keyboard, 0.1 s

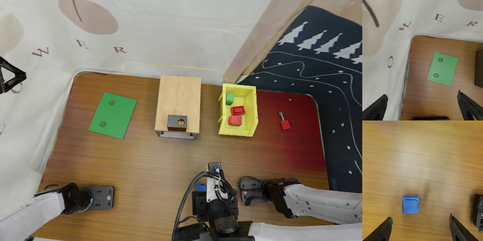R 98 534 -70, 2 94 33, 100 -4 5, 73. L -360 294 172, -1 88 48, 100 0 3, 92. Camera 609, 2 96 27, 100 -2 0

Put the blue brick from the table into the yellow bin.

R> a2 s3
